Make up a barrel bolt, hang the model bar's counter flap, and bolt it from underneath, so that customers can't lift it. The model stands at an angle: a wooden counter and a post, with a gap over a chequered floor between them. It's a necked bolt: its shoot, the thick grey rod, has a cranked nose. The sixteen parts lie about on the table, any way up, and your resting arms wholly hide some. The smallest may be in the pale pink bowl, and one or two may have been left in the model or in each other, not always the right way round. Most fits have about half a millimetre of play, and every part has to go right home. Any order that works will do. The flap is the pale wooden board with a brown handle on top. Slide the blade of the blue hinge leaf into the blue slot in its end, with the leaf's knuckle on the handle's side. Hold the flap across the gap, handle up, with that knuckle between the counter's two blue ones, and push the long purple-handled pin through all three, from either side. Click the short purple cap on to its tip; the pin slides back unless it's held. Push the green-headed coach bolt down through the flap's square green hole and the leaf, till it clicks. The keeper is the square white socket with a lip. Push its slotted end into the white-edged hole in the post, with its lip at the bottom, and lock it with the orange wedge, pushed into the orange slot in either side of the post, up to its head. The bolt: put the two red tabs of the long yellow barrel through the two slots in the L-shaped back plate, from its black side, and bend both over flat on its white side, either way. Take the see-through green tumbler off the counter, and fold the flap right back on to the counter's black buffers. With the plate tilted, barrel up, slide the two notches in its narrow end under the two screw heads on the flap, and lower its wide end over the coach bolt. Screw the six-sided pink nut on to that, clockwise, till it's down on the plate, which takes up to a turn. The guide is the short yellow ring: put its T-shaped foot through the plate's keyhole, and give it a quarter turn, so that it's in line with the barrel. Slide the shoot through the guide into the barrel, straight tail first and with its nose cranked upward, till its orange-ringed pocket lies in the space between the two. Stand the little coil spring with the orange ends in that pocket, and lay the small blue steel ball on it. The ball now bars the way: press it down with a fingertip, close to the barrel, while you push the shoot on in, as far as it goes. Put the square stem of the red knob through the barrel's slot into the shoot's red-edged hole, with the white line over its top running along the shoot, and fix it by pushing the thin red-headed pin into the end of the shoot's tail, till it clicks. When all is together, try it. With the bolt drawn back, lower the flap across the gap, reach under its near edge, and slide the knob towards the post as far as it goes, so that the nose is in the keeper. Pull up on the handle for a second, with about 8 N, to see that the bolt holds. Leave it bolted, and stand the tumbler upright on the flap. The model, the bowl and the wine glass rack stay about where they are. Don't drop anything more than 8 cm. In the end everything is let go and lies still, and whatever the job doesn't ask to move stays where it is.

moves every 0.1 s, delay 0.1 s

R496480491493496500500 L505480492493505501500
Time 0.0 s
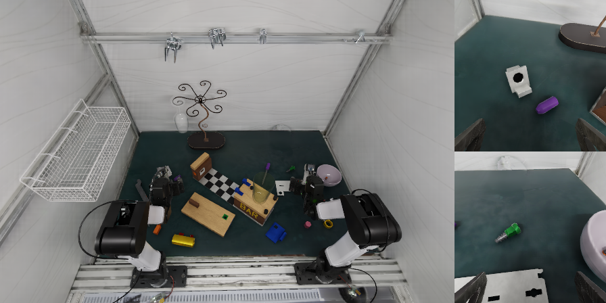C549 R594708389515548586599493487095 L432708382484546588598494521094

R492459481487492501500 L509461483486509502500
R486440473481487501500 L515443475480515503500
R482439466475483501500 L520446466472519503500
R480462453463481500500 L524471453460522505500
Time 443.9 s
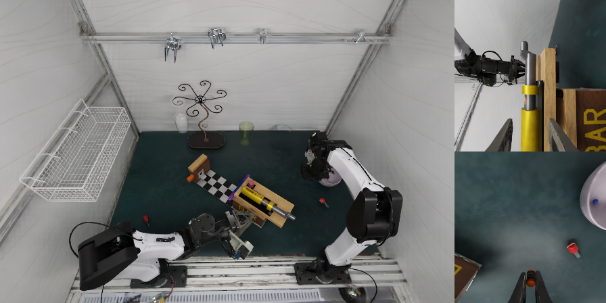C549 R588687374503599514600497499009 L526677328592508539496599489037

R443479458499467500500
R444480458499468500500
R445480458499468500500
R446477460500469500500
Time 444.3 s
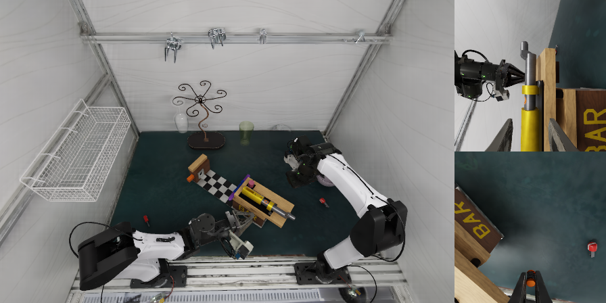C549 R568681362499599514594497534009 L526677328592508539496599489037

R446473462501469501500
R446471462502469502500
R450474463501471501500
R453478464500472501500
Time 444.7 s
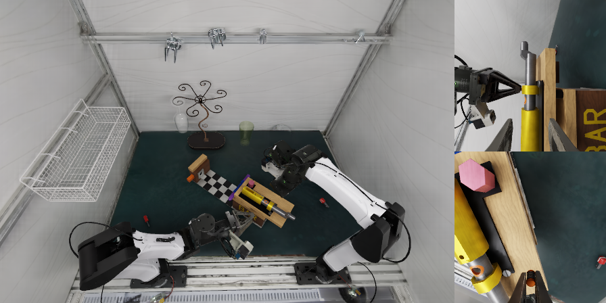C549 R549674351494599513576496565009 L526677328592508539496599489037

R468491474499480500500
R482504483498487499500
R494507491498494499500
R498505494499497500500
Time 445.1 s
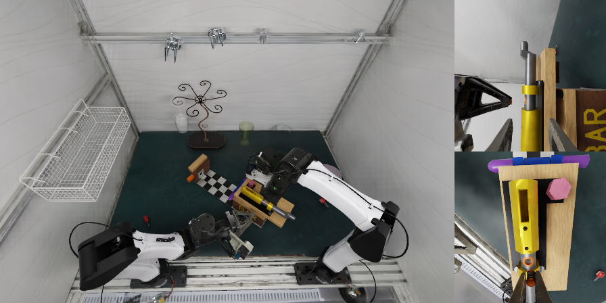C549 R539670344491599512561496579009 L526677328592508539496599489037

R498505495
R498505495
R498504495
R498504495
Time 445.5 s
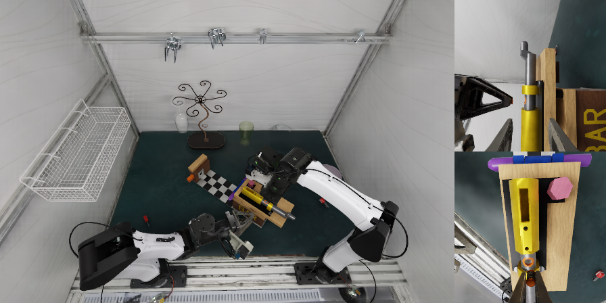C549 R539670344491599511561496579009 L526677328592508539496599489037

R498502496
R498499498
R499498499
R500498500
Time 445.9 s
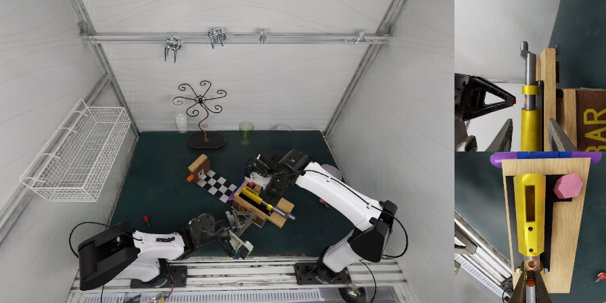C549 R538672343492599510560497580009 L526677328592508539496599489037

R501497500
R501497500
R501497500
hold
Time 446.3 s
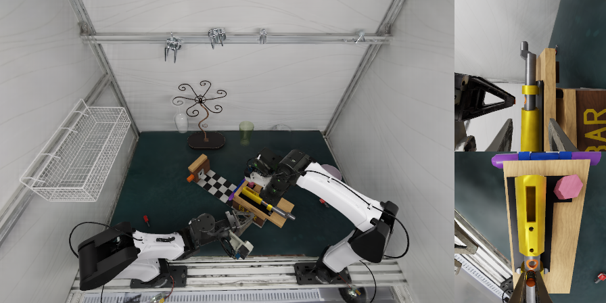C549 R538671343491599510559497580009 L526677328592508539496599489037

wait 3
R501503500
R501505501
R502508501500500501500
R502509501
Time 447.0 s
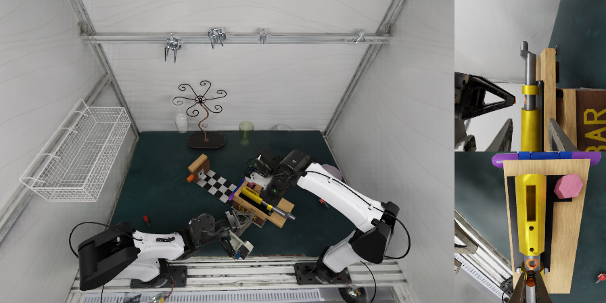C549 R538672342491599510559497580009 L526677328592508539496599489037

R501508501
R500507502501500503500
R500505502
R500503502
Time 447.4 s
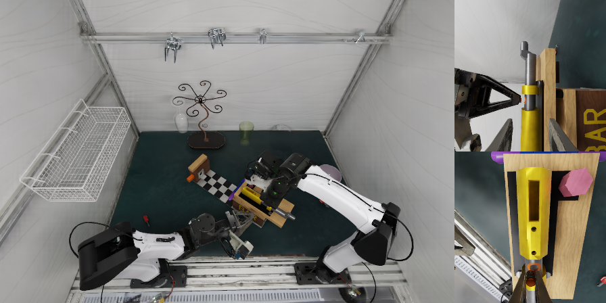C549 R539675342490599510558498581009 L526677328592508539496599489037

R500501503
R501501503
R501501503
R502501502
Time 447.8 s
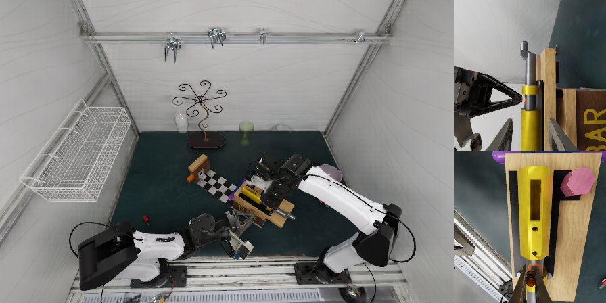C549 R539675342489599510558499581009 L526677328592508539496599489037

R501501501
R501501500
hold
hold
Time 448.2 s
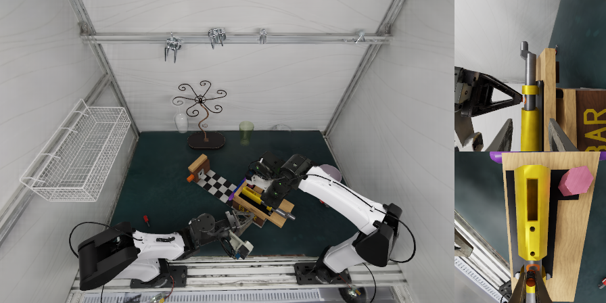C549 R539675342489599510559499581009 L526677328592508539496599489037

hold
R499501500501500499500
R499501500502500498500
R499501501503500497500
R500501502504500496500
R499501501504500497500
R499501501503500497500
R500501501502501498500
hold
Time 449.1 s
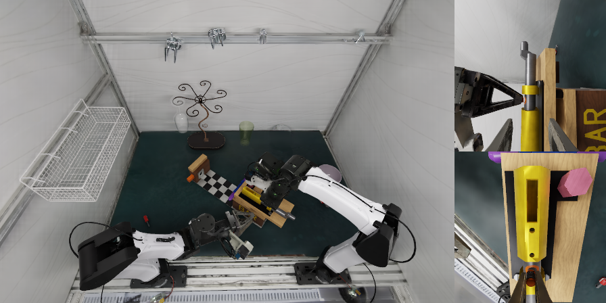C549 R539675342490599512558496581009 L526677328592508539496599489037

hold
hold
hold
hold
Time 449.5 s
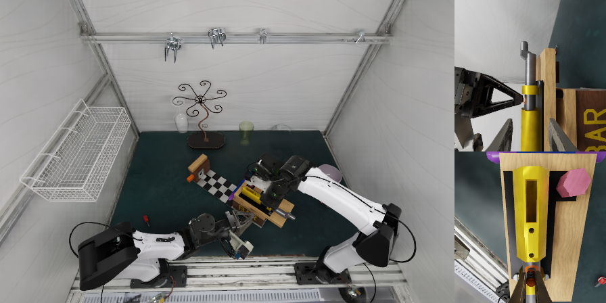C549 R539675342491599513558494581009 L526677328592508539496599489037

hold
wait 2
R499502500
R499503500
R499504500
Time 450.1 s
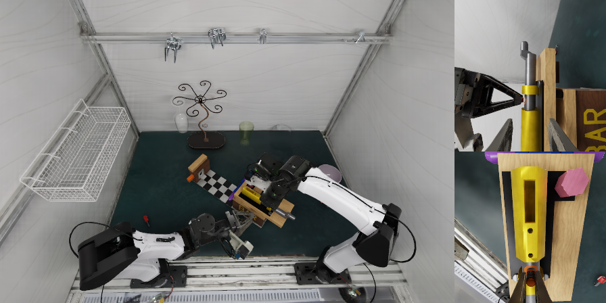C549 R539675342491599514559494581009 L526677328592508539496599489037

R500504500
R500504500
R500504500
R500503500
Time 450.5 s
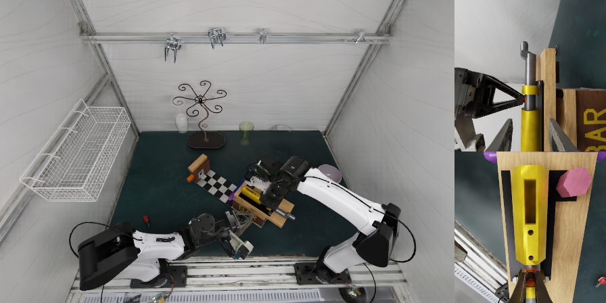C549 R539676342491599514559494581009 L526677328592508539496599489037

R500502500
R500502500
R500502500
R500502500
R499502500
R500502500
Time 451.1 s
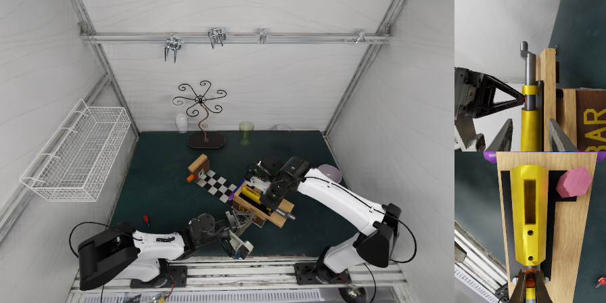C549 R539676342491599514559494581009 L526677328592508539496599489037

R500502500
R500502500
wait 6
R500502500500500499514
hold
R500501500500500500496
R499496500501500501494
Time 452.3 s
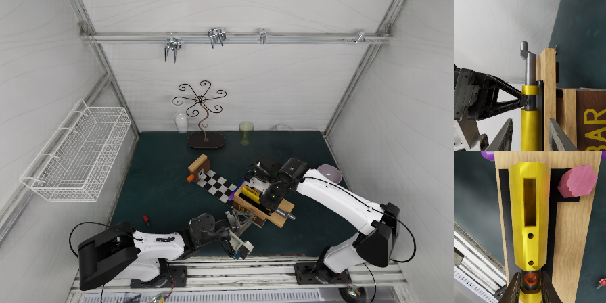C549 R539678343492599514559494581021 L526677328592508539496599489037

R499495500501500501494
R499495500500500501495
R499495500501500501495
R499495500501500501507
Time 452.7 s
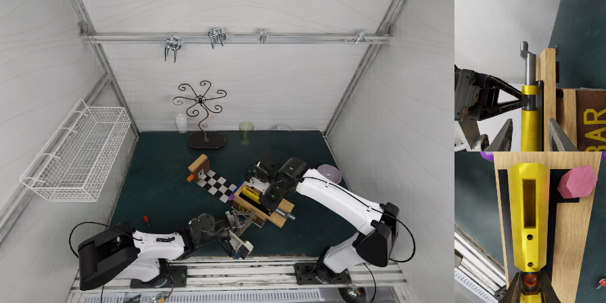C549 R539678343492599514559494581020 L526677328592508539496599489037

R499495500
R499495500
R499495500
R499495500
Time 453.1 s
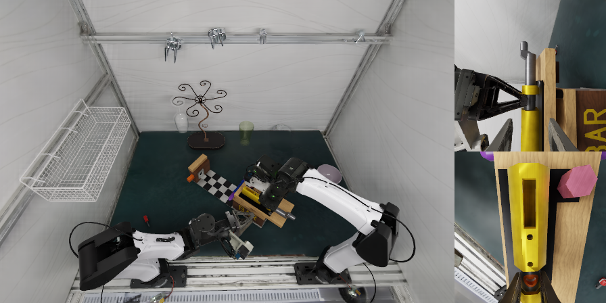C549 R539678343492599514559494581020 L526677328592508539496599489037

R499496500
R499496500
R499496501
R499496501
R499498500500500501507
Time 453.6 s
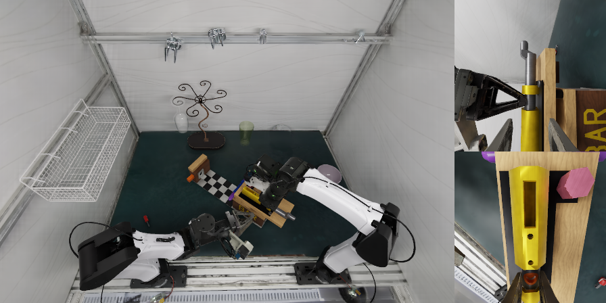C549 R538677343491598515559494581017 L526677328592508539496599489037

R502504498
R502506498498500498507
R500500500500500500500
hold
